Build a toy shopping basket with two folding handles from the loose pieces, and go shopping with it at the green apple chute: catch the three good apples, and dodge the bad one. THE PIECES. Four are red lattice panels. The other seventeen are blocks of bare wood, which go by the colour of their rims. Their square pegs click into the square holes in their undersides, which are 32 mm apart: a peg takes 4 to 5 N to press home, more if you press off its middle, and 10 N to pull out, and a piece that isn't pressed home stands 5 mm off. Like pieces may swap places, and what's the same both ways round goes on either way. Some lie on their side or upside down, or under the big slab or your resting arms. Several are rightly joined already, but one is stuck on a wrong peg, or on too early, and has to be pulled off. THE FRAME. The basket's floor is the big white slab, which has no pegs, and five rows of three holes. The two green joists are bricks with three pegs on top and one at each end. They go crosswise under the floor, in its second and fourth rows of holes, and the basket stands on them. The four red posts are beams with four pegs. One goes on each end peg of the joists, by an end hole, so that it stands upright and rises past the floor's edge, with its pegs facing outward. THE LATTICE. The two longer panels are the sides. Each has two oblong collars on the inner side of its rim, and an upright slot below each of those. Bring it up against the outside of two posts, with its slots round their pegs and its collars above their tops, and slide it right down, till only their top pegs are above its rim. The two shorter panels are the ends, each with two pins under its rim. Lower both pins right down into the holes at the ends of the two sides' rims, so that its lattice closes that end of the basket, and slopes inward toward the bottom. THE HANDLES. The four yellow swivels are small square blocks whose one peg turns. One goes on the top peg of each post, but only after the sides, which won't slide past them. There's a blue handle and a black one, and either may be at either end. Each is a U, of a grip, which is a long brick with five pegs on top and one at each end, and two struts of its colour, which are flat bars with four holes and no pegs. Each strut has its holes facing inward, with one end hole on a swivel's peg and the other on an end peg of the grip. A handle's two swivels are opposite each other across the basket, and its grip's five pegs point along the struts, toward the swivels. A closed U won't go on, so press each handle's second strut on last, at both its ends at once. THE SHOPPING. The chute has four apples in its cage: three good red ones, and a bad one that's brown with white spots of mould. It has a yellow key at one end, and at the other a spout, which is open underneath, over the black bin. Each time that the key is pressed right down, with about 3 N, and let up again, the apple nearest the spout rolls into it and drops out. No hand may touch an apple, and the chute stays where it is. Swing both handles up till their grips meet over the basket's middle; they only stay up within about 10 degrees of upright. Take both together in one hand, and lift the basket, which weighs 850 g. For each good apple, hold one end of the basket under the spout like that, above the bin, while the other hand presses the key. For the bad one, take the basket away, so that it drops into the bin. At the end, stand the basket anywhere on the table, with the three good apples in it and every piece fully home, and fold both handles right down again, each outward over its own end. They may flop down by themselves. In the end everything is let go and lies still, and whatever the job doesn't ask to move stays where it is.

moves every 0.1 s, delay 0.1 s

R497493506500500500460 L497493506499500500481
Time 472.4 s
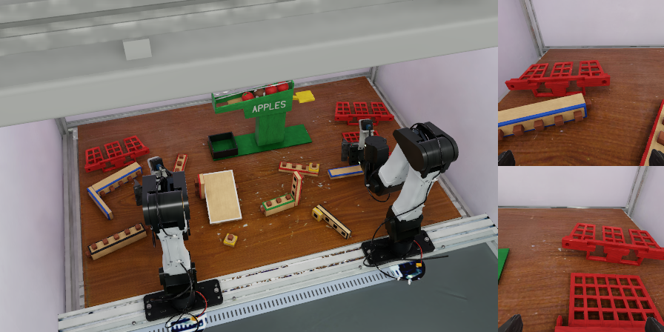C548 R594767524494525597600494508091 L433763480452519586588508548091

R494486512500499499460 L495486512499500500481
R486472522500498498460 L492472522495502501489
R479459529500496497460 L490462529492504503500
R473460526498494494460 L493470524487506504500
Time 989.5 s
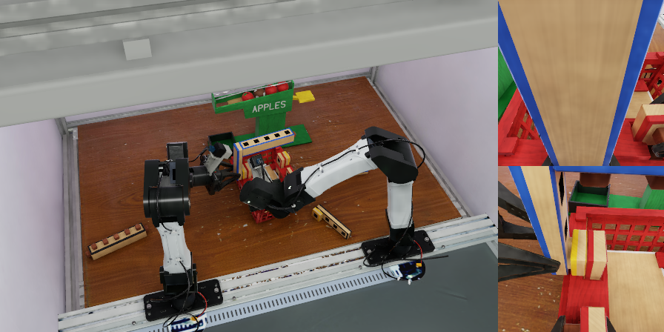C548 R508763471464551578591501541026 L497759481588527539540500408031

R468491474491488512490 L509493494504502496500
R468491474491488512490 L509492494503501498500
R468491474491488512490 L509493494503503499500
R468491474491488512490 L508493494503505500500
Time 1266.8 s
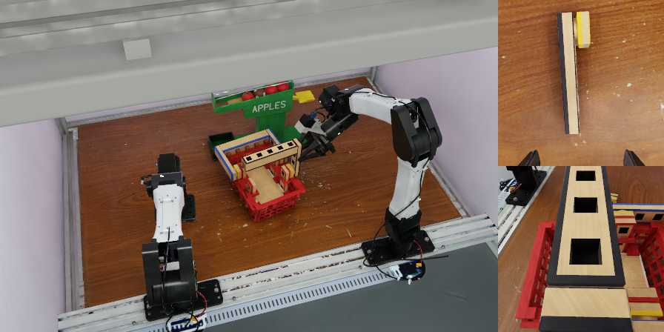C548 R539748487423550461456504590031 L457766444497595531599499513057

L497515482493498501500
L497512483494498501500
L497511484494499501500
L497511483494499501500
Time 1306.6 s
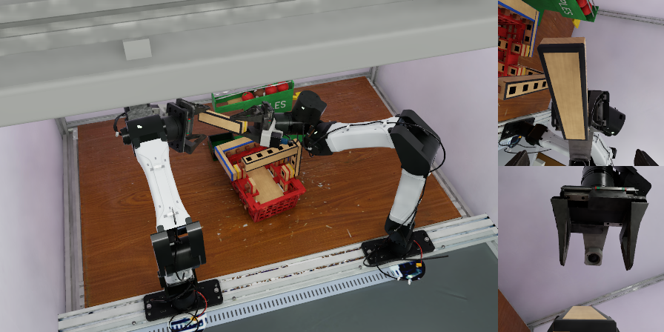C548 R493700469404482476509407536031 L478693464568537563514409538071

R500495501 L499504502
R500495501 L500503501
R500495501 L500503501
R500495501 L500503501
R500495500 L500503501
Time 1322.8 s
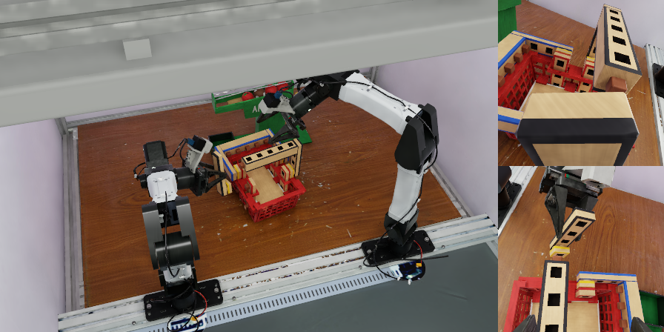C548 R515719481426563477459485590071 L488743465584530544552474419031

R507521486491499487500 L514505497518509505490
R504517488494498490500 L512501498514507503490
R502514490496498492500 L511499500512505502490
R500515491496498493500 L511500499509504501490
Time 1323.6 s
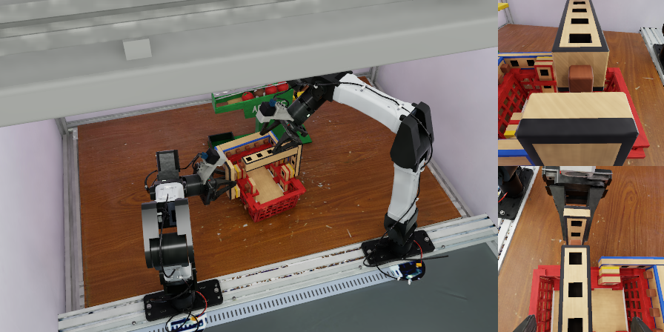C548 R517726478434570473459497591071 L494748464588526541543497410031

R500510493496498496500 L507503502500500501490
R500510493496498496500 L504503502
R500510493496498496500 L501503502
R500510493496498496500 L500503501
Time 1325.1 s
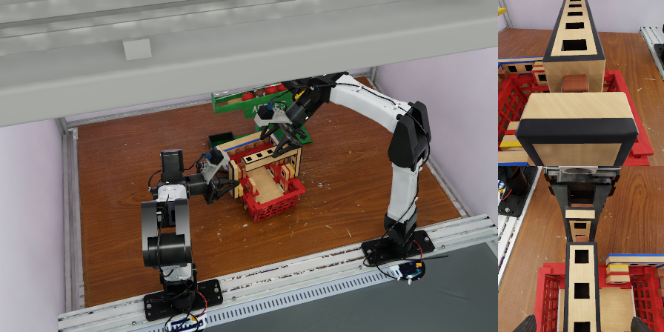C548 R517729477437572470458502591071 L496748465588525541542500409031

L500503499
L501502499
hold
hold
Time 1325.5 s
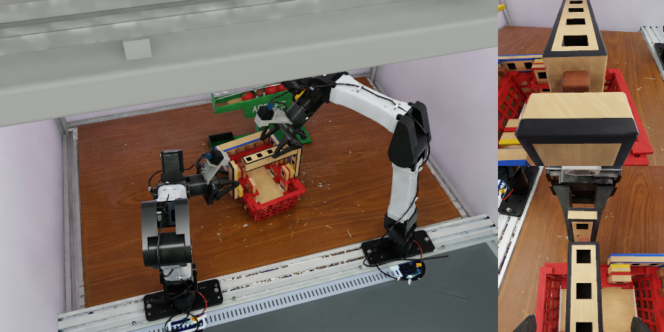C548 R517729476437572469458502591071 L496749465588526541542498409031

hold
hold
hold
R496501499
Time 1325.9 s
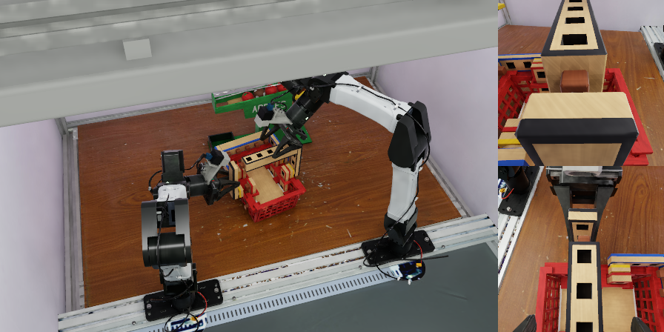C548 R517729476437572469458502591071 L497749464588526540542498409031

R492503497
R488507496499499501500
R484512496
R483516496
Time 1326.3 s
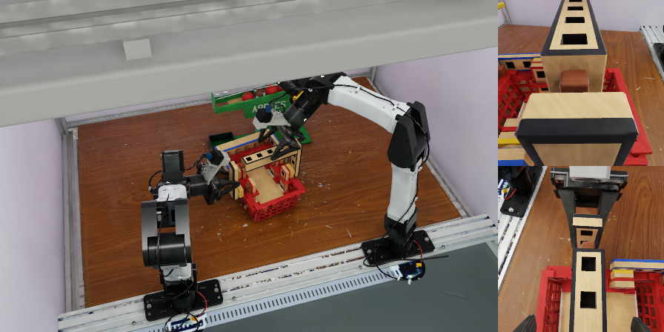C548 R515729475438571468455501590071 L497749464588526540542498409031

R484518496
R488516498
R489514501499503500500
R490514503500503500500
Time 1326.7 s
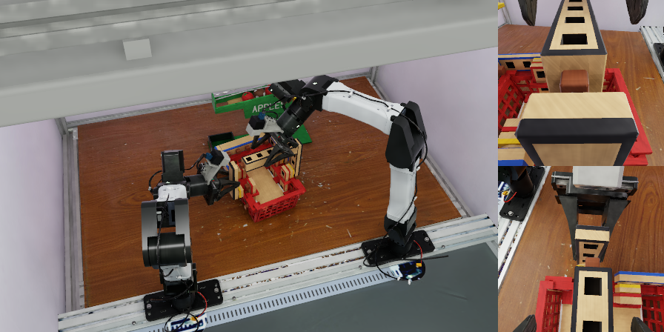C548 R511733472438571466454502589071 L497749464588526540542498409031

R491514502500503499500
R493512502500503499500
R494512502500503498500
R495513503500504498500
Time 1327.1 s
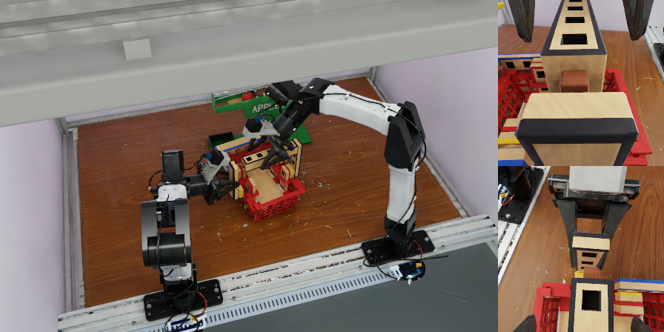C548 R509735471437570466453501589071 L497749464588526540542498409031

R495513503500504498500
R495514503500504498500
R495513504500504498500
R496512504500503498500
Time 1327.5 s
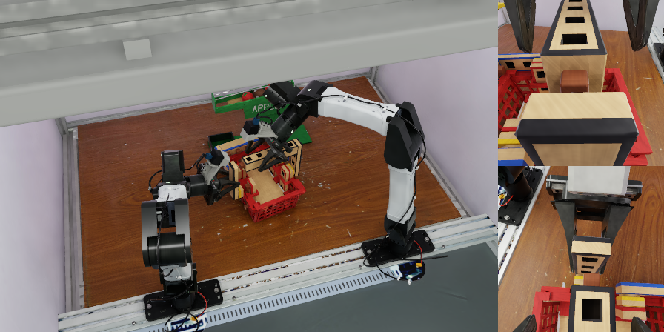C548 R507736470437570466454502589071 L497749464588526540542498409031

R498511505500503498500
R499509505501503498500
R500508505501503498500
R500508505501503498500
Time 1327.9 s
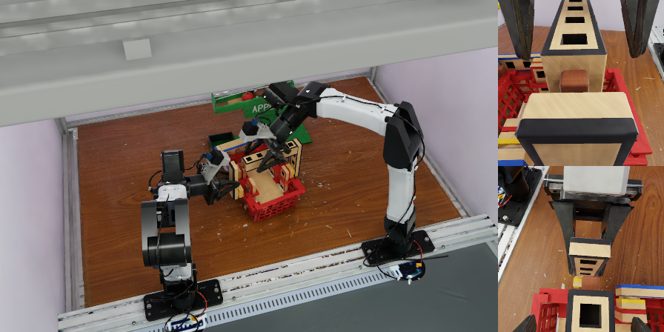C548 R507737470437570466454502589071 L497749464588526540542498409031

R500508504500503498500
R500508504500503498500
R500508504500503498500
R500508504500503498500
R500508504500503498500
R500507504501503499500
R500505503
R499502502
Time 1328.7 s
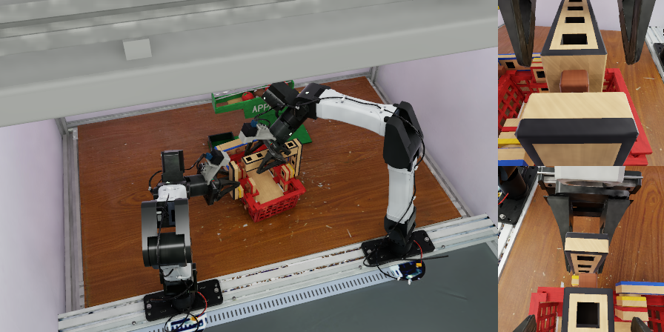C548 R507739471438571467456503590071 L497749464588526540542498409031

R499498502
R499497501
R500498501
R500497500
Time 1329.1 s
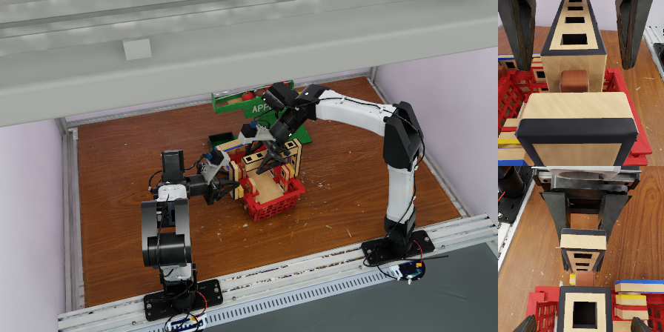C548 R507739471437571468457502590071 L497749464588526540542498409031

R500498500
R500498500
R500498500
R500498500
R500498500
R500498500
R501498500
R501498500
R500498500500500500460
R500498500500500500460
R501498500500500500460
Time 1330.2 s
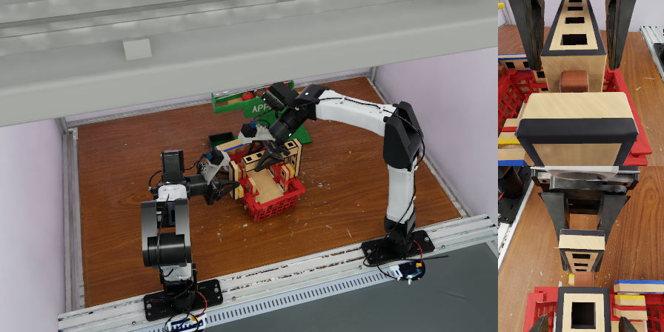C548 R507739472437571468457502590042 L497749464588526540542498409031

R501498500500500500468
R500498500500500500469
R500498500500500500469
R501498500500500500469
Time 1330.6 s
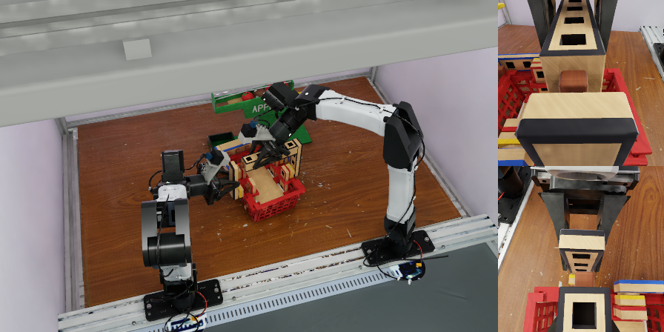C548 R507739471437571468457502590031 L497749464588526540542498409031

R501498500
R501498500
R500498500
R500498500
R500498500
R500498500
R501498500
R500498500
R500498500
R501498500
R500498500
R500498500
R501498500
R501498500
R500498500
R500498500
R500498500
R500498500
R500498500
R500498500
R500498500
R500498500
R500498500
R500498500
R500498500
R501498500 L500500501500499500490
R500498500 L501500502
R500498500 L503500503499498500490
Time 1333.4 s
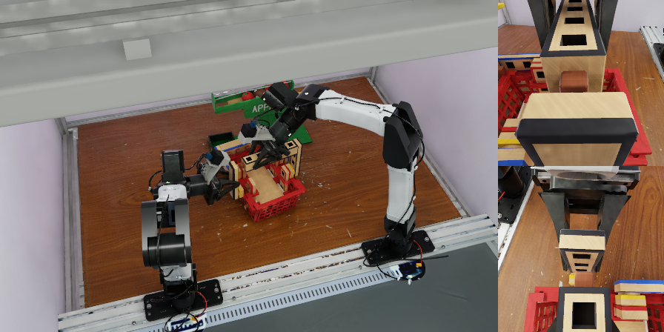C548 R507739471438571468457503590031 L497749464588526540542498409031

R500498500 L503501504
R500498500 L503501505
R500498500 L503502505
R500498500 L502503504
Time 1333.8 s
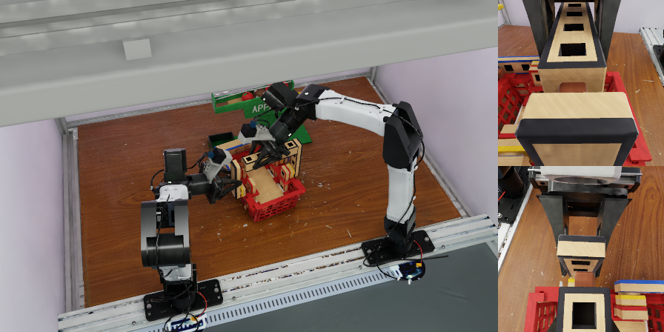C548 R507739471438571468457503590031 L498748465588526540542497409031

L500503503
R500498500 L498504502
R500498500 L498505502
L498505502
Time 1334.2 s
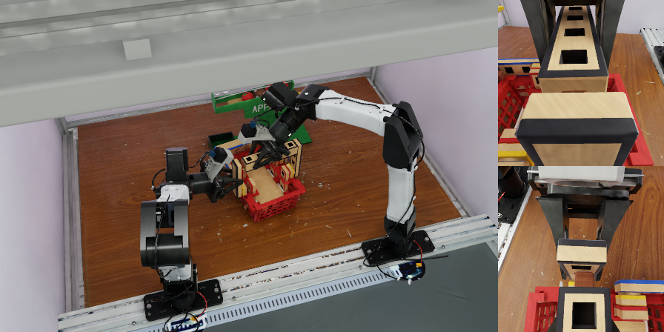C548 R507739471438571468457503590031 L499748465588526541543497410031

L498505501
L498505501
L498505501
L498505501
L498505501
L499505501
L499504501
L499502501
L499502501
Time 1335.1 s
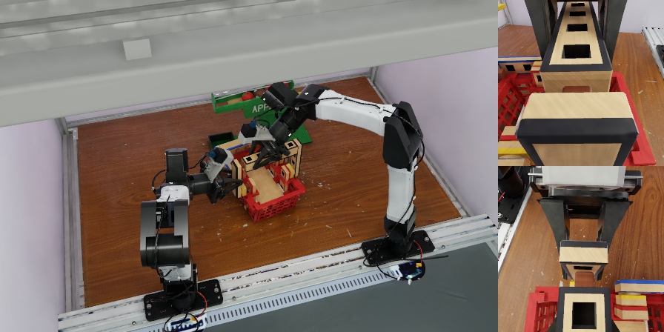C548 R507739471438571468457503590031 L499748466587526541544497410031

hold
L499502501
L499502500
hold
L499502500
L499502500
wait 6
L500501501
L500502501500499501490
L501501502
L500500502
L501499502
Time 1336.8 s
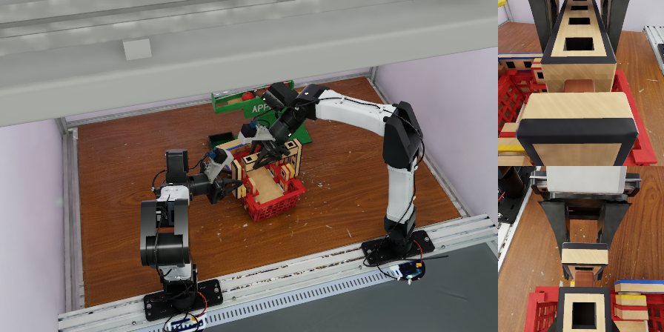C548 R507739471438571468457503590031 L498749466587527542544497410031

L503499502
L504499502501501500490
L504499502
L504499503
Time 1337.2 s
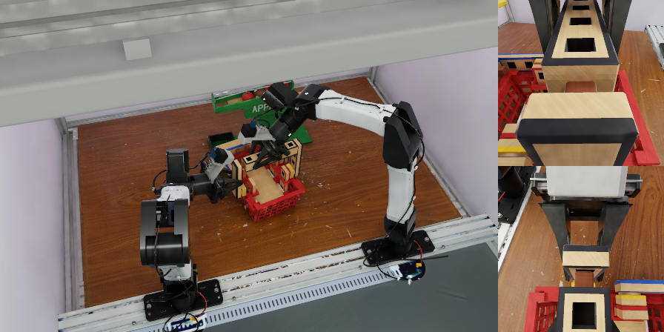C548 R507739471438571468457503590031 L499749466586528542545497411031

L504497503
L504497502
L504496502
L504496502
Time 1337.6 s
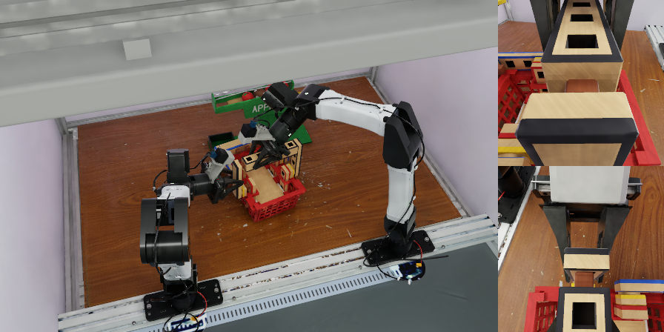C548 R507739471438571468457503590031 L499750466586528542544497411031

L503496502
L503496502
L504496502
L503497502
L503497502
L503497502
L503496502
L503496502
L503497502
L503497502
L503497502
L503497501
L503497501
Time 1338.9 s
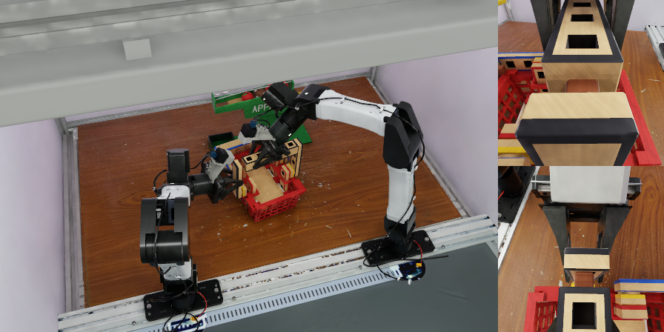C548 R507739472438571468457502590031 L499750466586528542545497411031

L503497501
L503497501
R501503501500500499490 L503494500503502499490
R501505502 L503490499504502499490
R502507502500501498490 L503488498505503499490
R502508502500501497490 L504486498505503498490
R503509503500501497490 L504484498506504498490
R503510503500501496490 L505482497507504498490
R503511504500501496490 L505481497507505498490
R504512504500502495490 L506480497508505498490
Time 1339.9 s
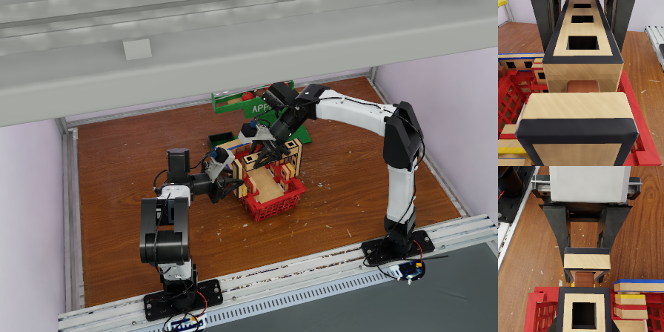C548 R507739472438571468457503590031 L499749467586527542545497411031

R503509503500501497490 L505484497506504498490
R502507502 L505487498505503499490
R501505501500500498490 L504490498503502499490
R500503501500500499490 L504493499502502499490
R500500500500500500490 L504496499500501500490
R499499499 L503497500
L503497500
L503497500
L503497500
L503497500
L503497500
L503497500
L503497500
L503497500
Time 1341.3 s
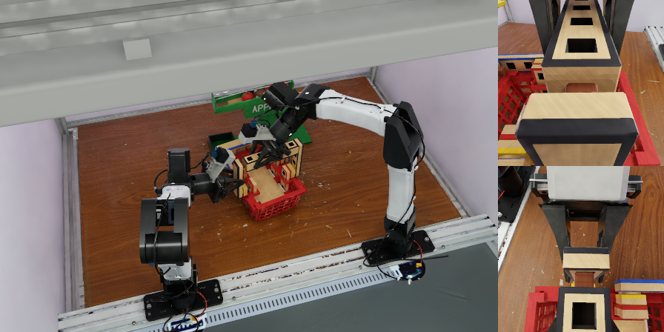C548 R507739472438572468457503590031 L500749466587527542544497410031

L502497500
R498500500 L502497500
R498500500 L502497500
R499502500 L502495499502501500490
R500505500499500499490 L502493498503502499490
R501507501 L503490498504503499490
R502509501499500498490 L504487498505504498490
R503511501499500497490 L505485497506504498490
R504512501499500496490 L505482496507505498490
R503511500499500497490 L505485498506504498490
R502509500 L505488499505503499490
R501507500499500499490 L504491501503502499490
R500506500 L503494501502500500490
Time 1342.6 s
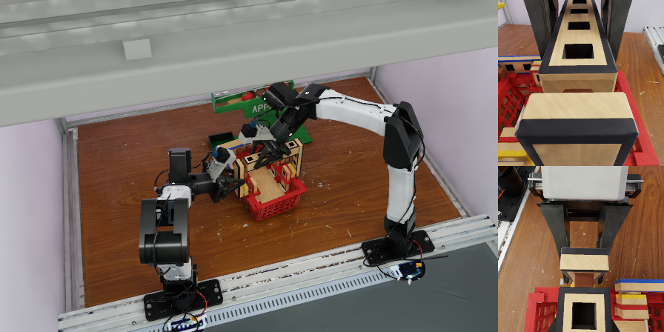C548 R507739471438572468457503590031 L500749466587527541544497410031

R501506502 L501494502
R501506502 L500494501
R501506502 L499494501
R501506502 L500494501
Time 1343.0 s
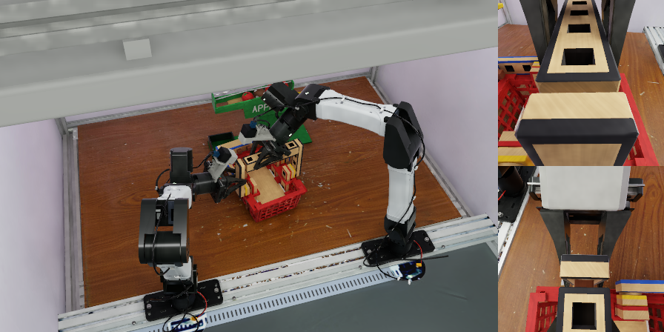C548 R507739471438572468457503590031 L501749467587527542544498410031

R501506502 L499494501
R501506502 L499494501
R501506502 L500494500
R501506502 L500494500
R501506502 L499494501
R501506502 L499494501
R501506501 L499494500
R501506501 L499494500
R501506500 L499494500
R501505500 L500494500
R501506500 L500494500
R501506501 L499494500
R501506501 L499494500
R501505500 L500494500
R500506500 L500494500
R501506500 L499494500
R501506501 L499494500
R501505501 L500494500
R501505500 L500494500
R501506500 L499494500
R501506500 L499494500
R497502498499498502490 L503493501504502498490
R494498495498497504490 L506491501506503496490
R490493492498496506490 L508490501508503495490
R487490489498494508490 L509490500509504494490
R485488487498494509490 L509490499508505495490
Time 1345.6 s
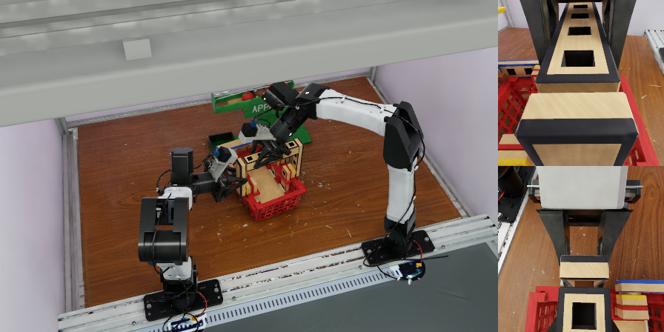C548 R507739472438572468458503590031 L502748467587524543544498410031

R483486486498493511490 L508490498507504496490
R481483484497492512490 L507490498507503497490
R480481483497492513490 L507490497507502498490
R480481483497492513490 L507490497506502499490
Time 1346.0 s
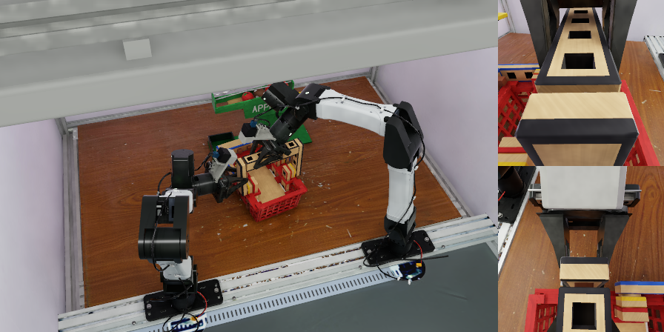C548 R507739471438572468457503590031 L502748467588521543545498410031

R480481484498492513490 L507489498506504500490
R480481484498492513490 L507489499505506502490
R480481484498492513490 L506490499506507501490
R480481484498492513490 L505491499506508499490
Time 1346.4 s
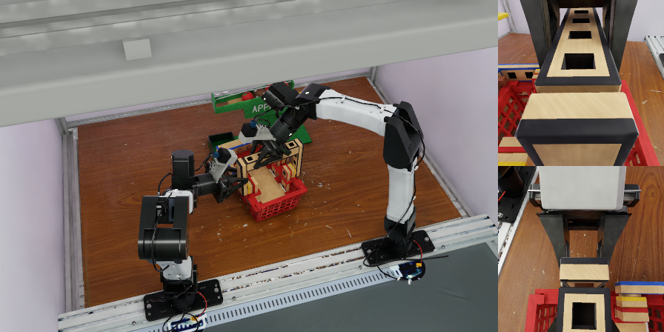C548 R507739471438572468457503590031 L502748467588522543545498411031

R480481484498492513490 L505491498507506497490
R480481484497492513490 L504491497507504496490
R480481484497492513490 L504490497507503497490
R480481484497492513490 L505489497506504499490
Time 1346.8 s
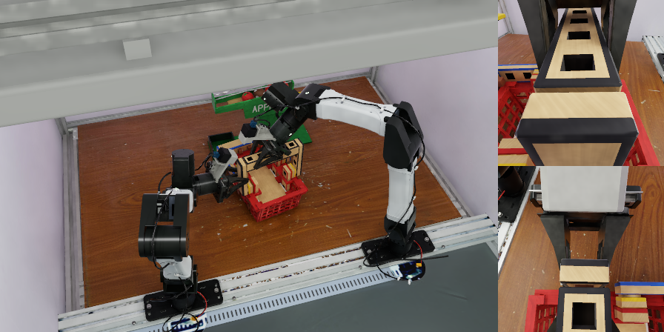C548 R507739471438572468457503590031 L502749467588521542543498410031

R480481484497492513490 L505489498506504500490
R480481484497492513490 L505489498506504500490
R480480484497492513490 L505489498505504500490
R480481484497492513490 L505489498505504500490
R480481484497492513490 L505489498505504500490
R480480484497492513490 L505489498505504499490
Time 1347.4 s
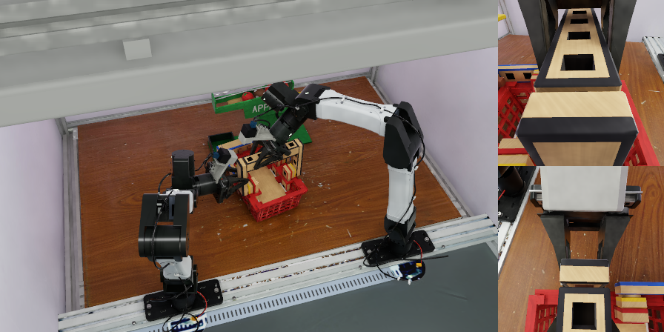C548 R507739471438572468457503590031 L502749467588521542544498410031

R480481484497492513490 L505489498505504499490
R480481484497492513490 L505489498505504499490
R480483482497491513490 L508487500506504501490
R481485481496490513490 L511486501506504501490
R481487480496490513490 L513485503506504502490
R481487479496490513490 L513484502506503502490
R480486479496490513490 L512484501506502501490
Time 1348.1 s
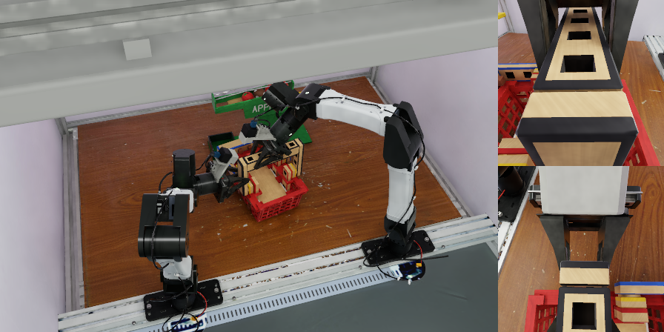C548 R508739472438572468457504590031 L503749468588522542544497410031

R480486478496490513490 L511484501507501501490
R479486478496490512490 L511483501507503501490
R479487478496490512490 L512483502507506502490
R478486478496490512490 L510484502507507501490
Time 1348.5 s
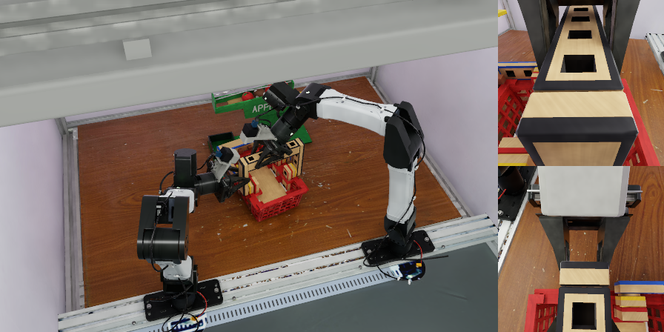C548 R508739472438572468457503590031 L503749468587524543545498411031

R478486478496490512490 L509485502508508499490
R478487477496490512490 L509486501508506497490
R478487477496490512490 L508486500509504496490
R477486477496490512490 L509485499508504498490
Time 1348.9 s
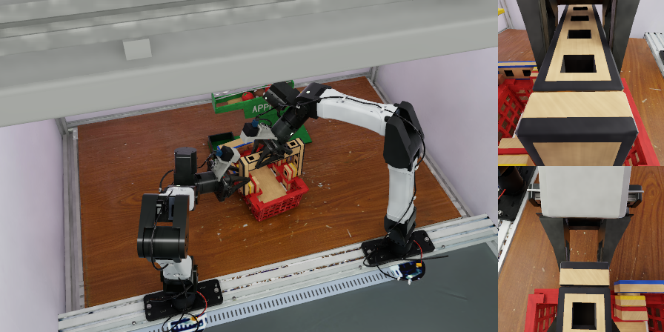C548 R508739472438572468457504590031 L503749468587524542544497410031

R478487476496490512490 L509484500508504500490
R478487477496490512490 L509485500508505500490
R478487477496490512490 L509485500508505500490
R478487477496490512490 L509485500507505500490
R478487477496490512490 L509485500507505500490
R478487477496490512490 L509485500508505500490
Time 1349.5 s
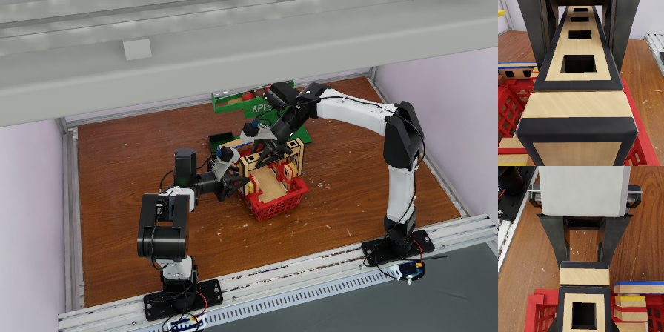C548 R508739472438572468457503590031 L503749468587523543544497410031

R478487477496490512490 L509485500508505500490
R478487477496490512490 L509485500508505500490
R478487477496490512490 L509485500508504500490
R483490482497493509490 L504493499504502500490
R488493488498495506490 L499501499500500500490
R493497493499497503490
R498500498500500500490
R498500498
R498500497
R498500497500499500530 L500500499501500500530
R498500497500499500530 L500500499501500500530
R498500497500499500526 L500501499501500500526
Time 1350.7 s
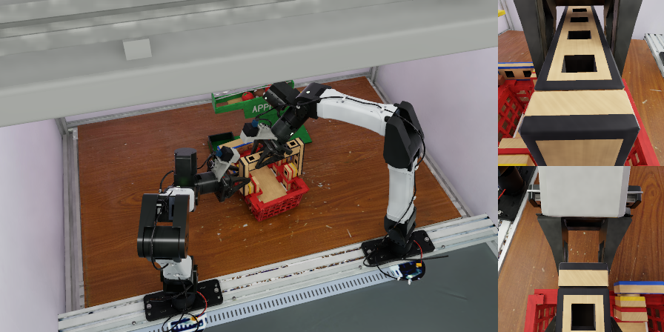C548 R508739472438572468457503590047 L504749468588523542544498410046

R500501497 L499501499
R502502498 L498502499
R503503498 L498502499
R503504498 L498503499
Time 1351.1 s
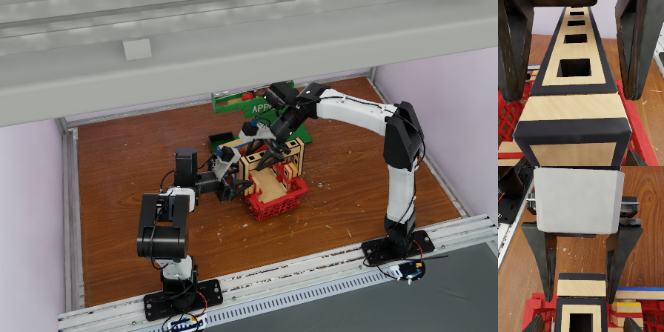C548 R507738472437571468456501590060 L504748468588523542544499410060

R503505498 L498502499
R503505498 L498503499
R509498500 L491501495
R515491503 L483499491
R524482508499500497500 L472498487497500500500
R531475511499500497500 L465499485495500500500
R532478509499500497500 L472500486494501499500
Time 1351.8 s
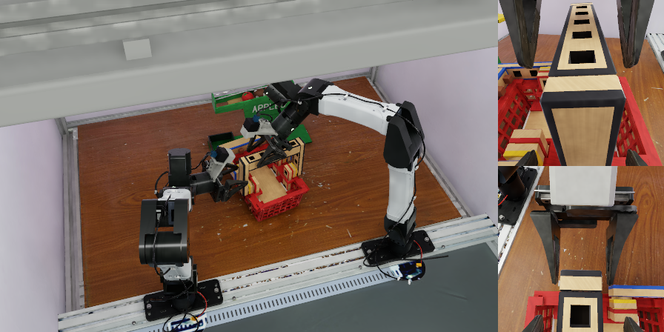C548 R509734474436570468456500590060 L498747467587523544546499411060

R533479511499501497500 L478501490490502497530
R533482513499501497500 L481503493487502495530
R533482518500502498500 L479504498484500494516
R531484524501503499500 L481505501483498492500
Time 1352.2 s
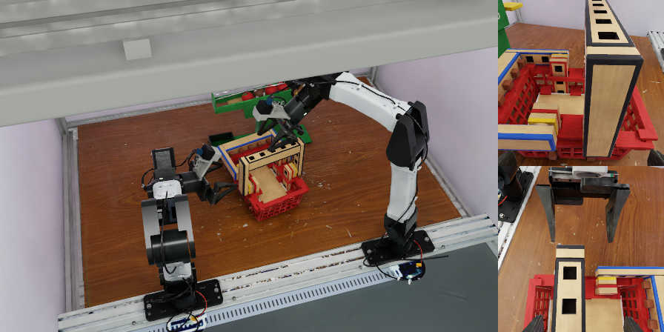C548 R516724480433569472459497591060 L490747467586526544547493412089

R530488526502504500500 L486504501483498491500
R528489528502504501500 L488502502483497490500
R521497518 L491499501488498492500
R520496519501503499500 L492499503487497491500
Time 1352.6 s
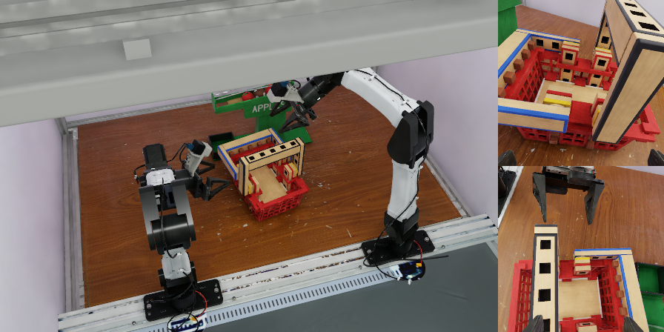C548 R523717491428567480465490593060 L485749470586528543550478416089

R521497522500504500500 L492500506486497490500
R525496529501505500500 L490500510484495489500
R520501523499504499500 L491499507487496490500
R519505523498504499460 L492499507487496490500
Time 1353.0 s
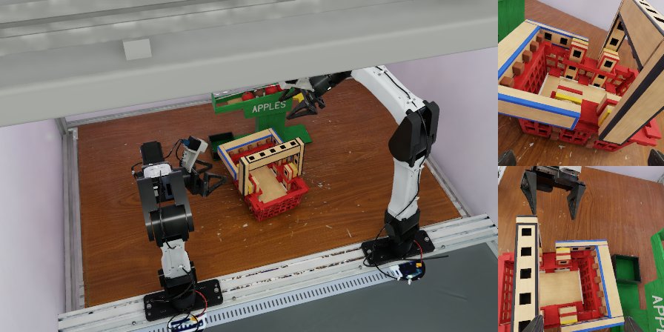C548 R529712499424564489471483594060 L484750473586529543551466421089

R520508526496505499460 L492499510486495490500
R523507532496506500460 L490500513484494489500
R519508526496505499479 L492499509488495491500
R518510525494505499493 L492500511488495491500
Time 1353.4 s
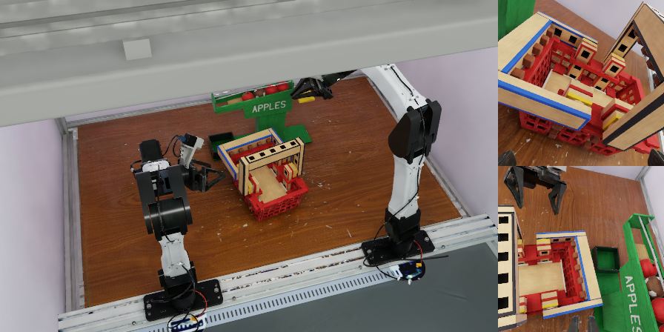C548 R535709509421562496479479595004 L482751476586529543551453428089

R519511526493506499500 L492500513488495491500
R522511533492507500500 L491502517486494490500
R519514526492506499500 L492500512489495492500
R517518526491506499500 L493501512489495492500
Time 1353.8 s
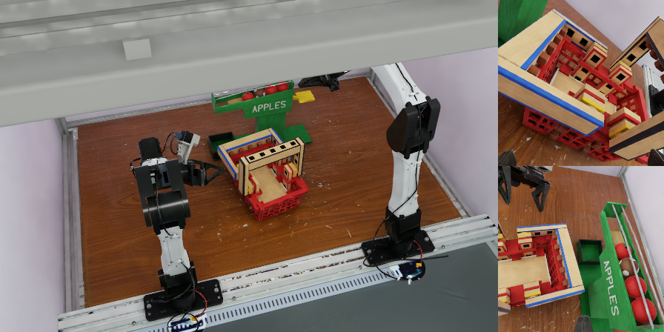C548 R541707518420559502486478597000 L481753480586528543551442437089

R516522526489506500500 L493502514488495491500
R519523534488508501500 L492504518486494491500
R520530539486510500500 L492504518485494490500
R517534539484511499500 L492504517486493491500
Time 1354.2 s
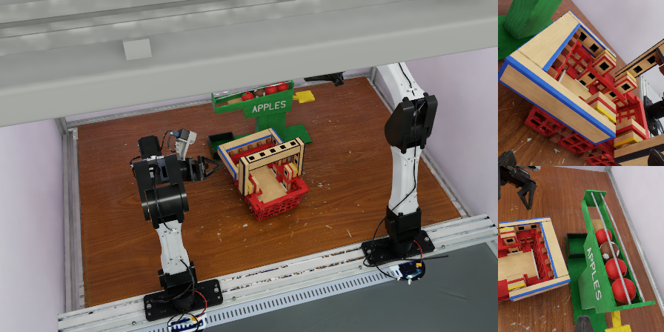C548 R546709528418557506493481598000 L480754484585528544550432447089

R513537537483511499500 L493504517486493491500
R510540535483512497500 L494504515487494492500
R509543534484513496500 L494504514489495493500
R508546533485513494500 L494504513490496494500
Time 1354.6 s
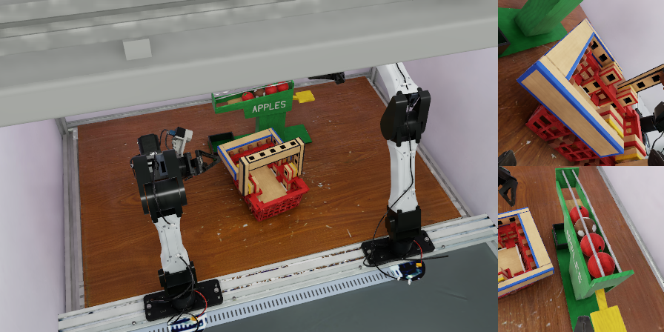C548 R549717539419558508503492600000 L478756488585527546547422459089

R507537524488510494500 L495503509493497496500
R508538524490511492500 L495504508493497496500
R509537523492512490500 L495503506494497497500
R509538523493513489500 L495504507494497497500
